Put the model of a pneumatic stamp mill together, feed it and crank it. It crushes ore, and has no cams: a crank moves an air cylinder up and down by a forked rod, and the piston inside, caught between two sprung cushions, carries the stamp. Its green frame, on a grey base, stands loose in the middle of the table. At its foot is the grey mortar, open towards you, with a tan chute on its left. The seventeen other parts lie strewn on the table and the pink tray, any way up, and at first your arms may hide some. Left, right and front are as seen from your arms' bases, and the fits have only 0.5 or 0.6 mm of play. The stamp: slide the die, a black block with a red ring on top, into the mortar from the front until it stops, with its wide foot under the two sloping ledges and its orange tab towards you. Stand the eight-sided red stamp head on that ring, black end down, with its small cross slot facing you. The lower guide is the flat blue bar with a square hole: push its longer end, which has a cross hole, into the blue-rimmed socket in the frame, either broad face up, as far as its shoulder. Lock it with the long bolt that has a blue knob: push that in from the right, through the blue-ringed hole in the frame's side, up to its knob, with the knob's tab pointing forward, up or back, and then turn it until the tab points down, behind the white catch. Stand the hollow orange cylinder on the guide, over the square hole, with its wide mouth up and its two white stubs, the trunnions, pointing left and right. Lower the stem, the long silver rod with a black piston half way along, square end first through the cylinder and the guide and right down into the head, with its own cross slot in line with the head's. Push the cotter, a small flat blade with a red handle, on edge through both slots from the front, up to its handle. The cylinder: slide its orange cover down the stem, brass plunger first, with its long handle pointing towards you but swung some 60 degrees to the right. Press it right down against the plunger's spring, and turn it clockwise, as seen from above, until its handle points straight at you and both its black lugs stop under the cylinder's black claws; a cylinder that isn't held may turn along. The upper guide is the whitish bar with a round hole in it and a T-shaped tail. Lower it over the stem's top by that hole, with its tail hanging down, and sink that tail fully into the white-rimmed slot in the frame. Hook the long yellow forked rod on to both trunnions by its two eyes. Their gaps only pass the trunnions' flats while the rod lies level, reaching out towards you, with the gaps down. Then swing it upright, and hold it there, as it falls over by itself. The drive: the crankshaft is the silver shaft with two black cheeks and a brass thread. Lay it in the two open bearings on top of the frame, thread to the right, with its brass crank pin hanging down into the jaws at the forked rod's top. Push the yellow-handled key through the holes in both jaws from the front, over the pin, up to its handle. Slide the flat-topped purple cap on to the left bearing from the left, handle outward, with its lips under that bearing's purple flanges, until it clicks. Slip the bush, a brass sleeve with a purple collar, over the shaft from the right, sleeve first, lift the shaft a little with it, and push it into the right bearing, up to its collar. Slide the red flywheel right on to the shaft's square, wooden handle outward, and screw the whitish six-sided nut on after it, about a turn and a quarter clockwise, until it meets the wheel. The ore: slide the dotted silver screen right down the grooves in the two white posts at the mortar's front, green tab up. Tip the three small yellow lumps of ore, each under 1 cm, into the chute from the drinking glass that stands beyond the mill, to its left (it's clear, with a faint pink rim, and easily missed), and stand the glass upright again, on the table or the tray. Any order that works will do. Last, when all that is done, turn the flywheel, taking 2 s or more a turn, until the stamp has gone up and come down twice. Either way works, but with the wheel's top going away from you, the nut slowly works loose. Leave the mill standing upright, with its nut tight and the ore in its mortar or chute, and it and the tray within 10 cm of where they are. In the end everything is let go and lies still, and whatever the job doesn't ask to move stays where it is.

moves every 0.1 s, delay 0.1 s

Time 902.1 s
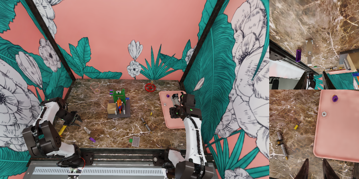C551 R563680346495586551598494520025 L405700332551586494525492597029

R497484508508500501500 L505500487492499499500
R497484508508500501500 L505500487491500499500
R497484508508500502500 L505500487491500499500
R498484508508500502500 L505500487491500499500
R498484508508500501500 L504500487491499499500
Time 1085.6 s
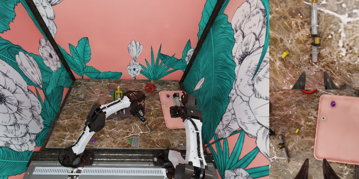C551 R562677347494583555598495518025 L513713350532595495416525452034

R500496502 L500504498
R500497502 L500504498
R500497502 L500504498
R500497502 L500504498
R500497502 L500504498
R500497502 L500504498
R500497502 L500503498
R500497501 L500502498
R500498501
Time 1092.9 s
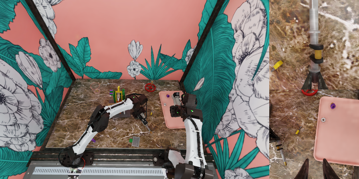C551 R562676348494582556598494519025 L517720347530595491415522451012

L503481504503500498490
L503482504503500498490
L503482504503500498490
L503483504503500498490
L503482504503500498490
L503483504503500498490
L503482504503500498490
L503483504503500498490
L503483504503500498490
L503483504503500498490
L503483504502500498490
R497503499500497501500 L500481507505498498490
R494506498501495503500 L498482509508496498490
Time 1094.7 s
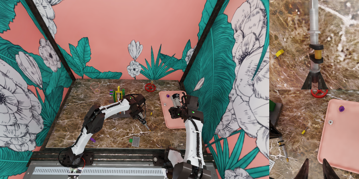C551 R559677346480579558595502531025 L512714348532595504422528444012

R474504486507477517500 L499438517519478480490
R474502487507476517500 L495444515518477480490
R473502487508476518500 L494443515517477478490
R473501487508476518500 L494441514517478477490
R473501485508476518500 L493439513517479476490
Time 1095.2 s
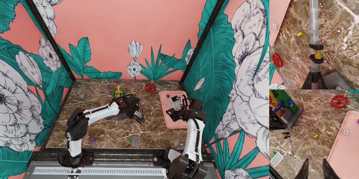C551 R554676343453567557583512554025 L507701348541587528443549434012

R475496486509477518500 L495442512516481476490
R476493487510477517500 L495445511514483477490
R477491487510478517500 L497451510512486479490
R478489487511479517500 L498454509511488481490
R479489486509482516500 L501459508510490484490
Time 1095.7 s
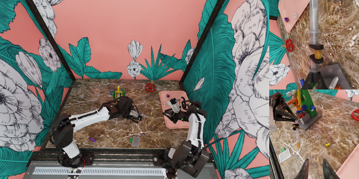C551 R548677340429552547562516577025 L502692348548576544464563431012

R480489486508484515500 L502462508509492486490
R481491486506487513500 L505465508508495488490
R482491487504489512500 L505468507507496489490
R480493491501493510500 L505471506506497490490
R478494494499495509500 L505472505506498491490
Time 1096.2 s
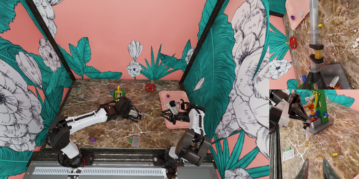C551 R544677337416540537545511589025 L502689348549572548471566431012

R481496495497498508500 L505473505506498492490
R484498496495500507500 L505473506506498492490
R487499496495502507500 L505474506506498492490
R486499497494502507500 L505474506506498493490
R487500497494502507500 L505474506506498493490
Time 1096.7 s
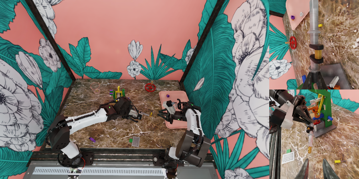C551 R539677338414537535540509591025 L502689348549572548471566430012

R489499496494502507500 L505474506506498493490
R490500496494502506500 L505474505506499493490
R489500496494501506500 L505475506506499493490
R490499495494501506500 L505475505505499493490
R493499494494501506500 L505475505505499493490
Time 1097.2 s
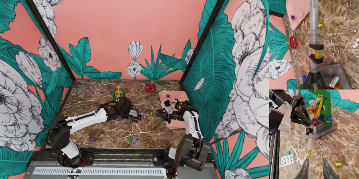C551 R536678339414537535541509591025 L502689348549572548471566430012

R495499493494501506500 L505475505505499493490
R495499492494500506500 L505475506506499493490
R495499491494500506500 L505475506506499493490
R495499491494500506500 L505476505505499494490
R495499491493500506500 L505478505505499494490
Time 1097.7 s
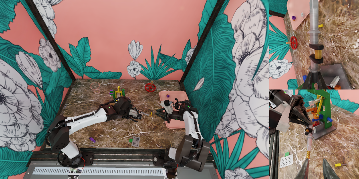C551 R536678340414537536542509590025 L502688348550572549472567431012

R495499491493500506500 L505479505505499494490
R495499491493500506500 L505480505504499494490
R495499491493500506500 L505480505504499494490
R495499491493500506500 L505479505504499494490
R495500492494500506500 L505480505505499495490
R496500494495500504500 L505480505505499495490
R498501496497500503500 L505479505505499495490
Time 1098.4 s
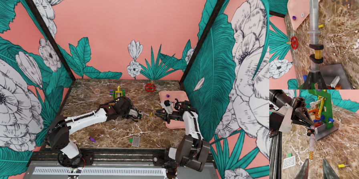C551 R535677338413535535541513590025 L502688348550571549472567431012

R498500498 L505480505504499494490
R499500498 L505479505504499494490
R499501498 L505479504504499494490
R499501498 L505480505504499495490
R499501498 L505480505505499495490
R499501498 L505480505505499495490
R499501498 L505480505504499494490
R499501498 L505480504504499494490
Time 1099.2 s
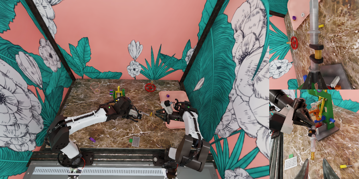C551 R535677338412534534541515590025 L502688348550571549472567431012

L505480504504499494490
L505480505504499495490
L500500500500500500490
hold
hold
hold
hold
hold
hold
hold
hold
hold
L500500500
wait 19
L501495501501500499490
L502492502502500498490
L503487503503499497490
L504482504504499495490
L503481504504499495490
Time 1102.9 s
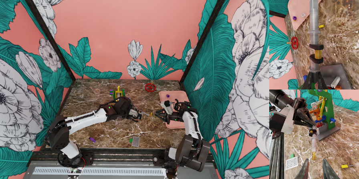C551 R535677338412534534541516590025 L502688349551571549473567431012

L503481504504499495490
L502484504503499496490
L501488503502499497490
L501490503
L501490503
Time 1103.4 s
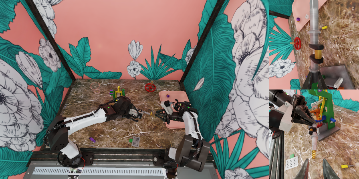C551 R535677338412534534541516590025 L503686349552568551475570433012

L501490503
L501490503
L501490503
L501490503
L501490503
L501491502
L501492502
L501495502
L501497502
L501498501
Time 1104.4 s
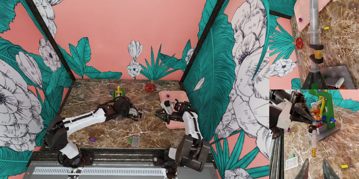C551 R535677338412534534541516590025 L503684349553567552476571433012

hold
hold
hold
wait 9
R497501501
R495501501
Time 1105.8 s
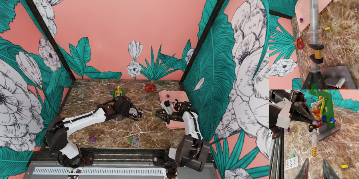C551 R535677338412534534541516590025 L503683349554567552476571434012

R494502502500501499500
R494502504
R494503505
R497503506
R501502507
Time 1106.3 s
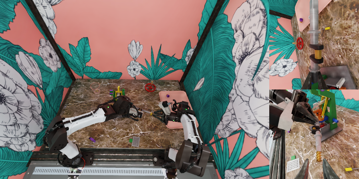C551 R531678337412533533540517590025 L503683349554567552476571434012

R503502507501502498500
R503502505
R503502504
R502502504
R502502503
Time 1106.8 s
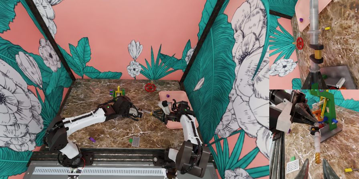C551 R531677337412533534541517590025 L503683349554567552476571434012

R502503503
R502503503
R502503503
R502503503
R502503503
R502503503
R502503503
R502503503
R502503503
R502503503
R502503502
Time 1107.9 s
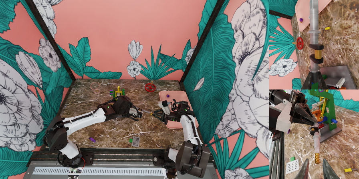C551 R531677338412533534541517590025 L503683349554567552477571434012

R502503501
R501503501
R501503501
R502503501
R501502501
R501502501
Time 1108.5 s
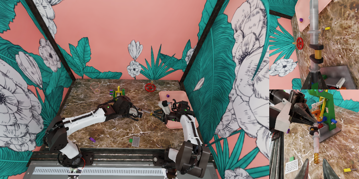C551 R531678338412533535542516590025 L503683349554567552477571434012

R501502501
R501502501
R501502501
R501502501
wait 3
R498501501
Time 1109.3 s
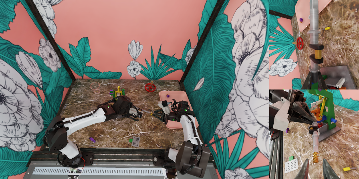C551 R531678338413534535542516589025 L503683349554567552477571434012

R496502502
R493503503
R492503503
R492502505
R493501506
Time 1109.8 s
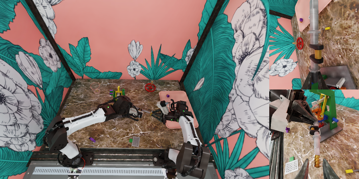C551 R529679338412535534541517590025 L503683349554567552477571434012

R496501506
R496501506
R495501506
R495500505
R496500505
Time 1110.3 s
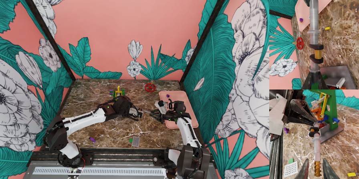C551 R526681339412535533541517589025 L503683350554567552477571434012

R497500505
R498500504
R499499503
R500498503
R500498502
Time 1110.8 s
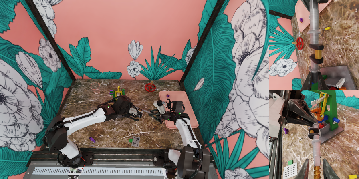C551 R525681340413535534542518589025 L503683350554567552477571434012

R500498502
R501498502
R501498501
R500498501
R500498501
R501498501
R501499501
R501498501
R501499501
R501499501
R501498501
R501499501
R501499501
R501498501
R501498501
R501498501
R501498501
R501499501
R501499501
R501499501
R501499502
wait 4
R500499501502500500475
R500499501501500500475
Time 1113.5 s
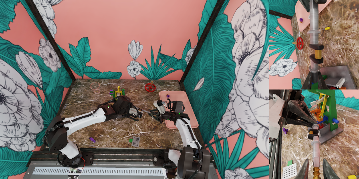C551 R525681340413535535542517589017 L503683349553567552476571434013

R500500500501500500491
R500500500501500500491
R500500500501500500491
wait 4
L500500500500500500515
L500500500500500500515
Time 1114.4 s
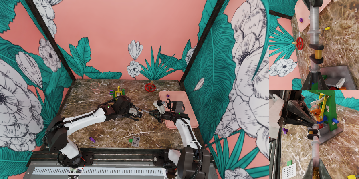C551 R525681340413534535542516589010 L503683349553567552476571434013

L499500500500500500513
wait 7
L497498498
L495495495
L490490491
L485485487
L482483485
L482486484
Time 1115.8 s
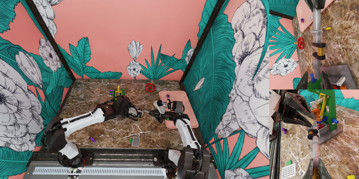C551 R525681341413535535542516589010 L502680349554565553477572434026

L484496486498500503500
L487504487497500504500
L489508489497500504500
L491508491497500504500
L492506492498500503500
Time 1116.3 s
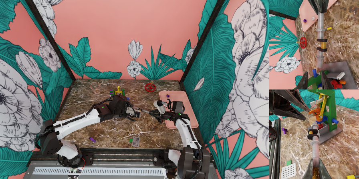C551 R525681341413535535542515589010 L499675347555564553478573435026

L492506492498500503500
L493505493
L493505493
L493504493
L493504493
L493504493
L494504493
L494504493
L494504493
L494504493
L494504493
L494504494
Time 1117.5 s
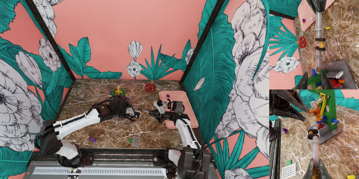C551 R525681340413535535542516589010 L499676346554566553477572434026

L495504496
L497503498
L499502499
hold
hold
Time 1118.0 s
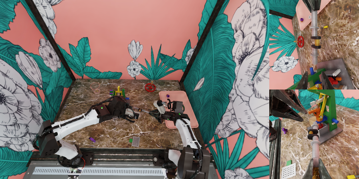C551 R525681340413535535542516589010 L497677345553567552476571434026

hold
R500493506504499500491 L498497503500498498536
R500488512508498499491 L495495505499495496536
R500479520516497498491 L490488508498490491519
R499475525522496498491 L487482511497486487500
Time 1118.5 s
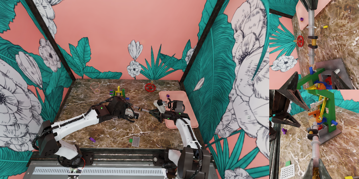C551 R525679342413534536542512590010 L497677344553567552478570432061

R497472527526494498491 L485478514497482484500
R496470527528493498491 L483477517496479482500
R495469528529493497491 L486482515496477482500
R494469527530494496491 L489487512495477483500
R494469526531494496491 L490491512495475484500
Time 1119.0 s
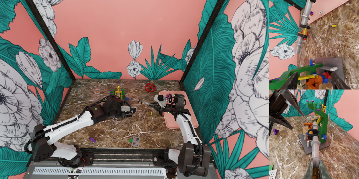C551 R525669350411525539536485592010 L491671347551562559504567426061

R494469526531495495491 L489493514496474485500
R495469526531495495491 L489496514497473485500
R495469525531496495491 L489498514497473486500
R495471524531496495491 L488499514498472486500
R494474522530496495491 L488500514499472486500
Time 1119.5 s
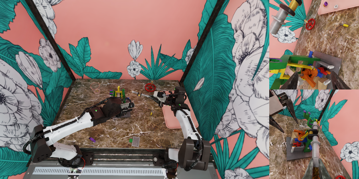C551 R523659358409515540529453583010 L488671350540561569536559427061

R494478521530496495491 L485503512499471488500
R493482520530496495491 L483506511499471489500
R492487519530496494491 L483505511501471488500
R492490519530496494491 L483506510501472489500
R491492518531495494491 L483507509502472488500
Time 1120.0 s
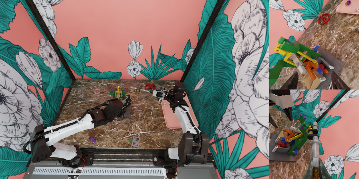C551 R521654364407507536520427565010 L483670352525557578566550443061

R492494517531495494491 L483505509503473488500
R491496516531495494491 L483507509504473487500
R491498515531495495491 L484508509504473487500
R490499514531495495491 L487508509504474485500
R490500514531495495491 L490507510504475483500
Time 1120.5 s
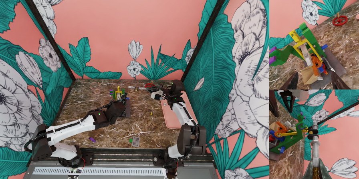C551 R519655369404501528511409540010 L479669355510551585587537467061

R490500513531496496491 L491508511503476481500
R490499513530497496491 L493509512503477480500
R491500512527498497491 L495511512503480480500
R492501512525498497491 L497512512503481481500
R494501512521500498491 L498512514503484484500
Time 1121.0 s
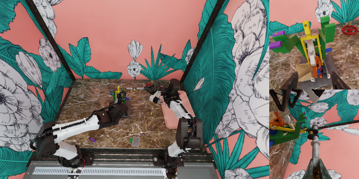C551 R516657372402497519505401510010 L476672357501549587599514491061

R495501511518501498491 L499514515502486487500
R496501510513502499491 L498512517502490492500
R497501510509503499491 L497509519502492496500
R497501510506503499491 L497507518502495499500
R497502511504504500491 L499508516501497501500
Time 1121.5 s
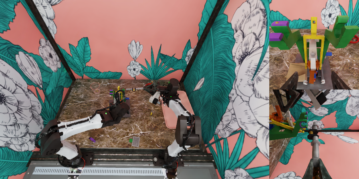C551 R515657373401496515503400494010 L476675361498548588600499503061

R497503511502504500491 L500508515
R498504510499505500491 L500510514
R499504509497505500491 L501511514500500503500
R499503508497505500491 L502511512499500504500
R499503508498505500491 L503511509499501504500
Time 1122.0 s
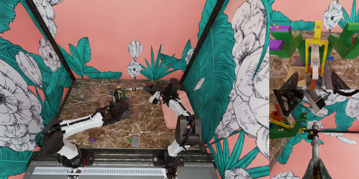C551 R515657373401496514503400492010 L475675365496546589600497506061

R499502509499505500491 L503511506498501504500
R499502508499505500491 L502509506499501504500
R499502509499505500491 L502509505498501504500
R499502508500505500491 L502509505498501504500
R499501508500505500491 L502510505498501504500
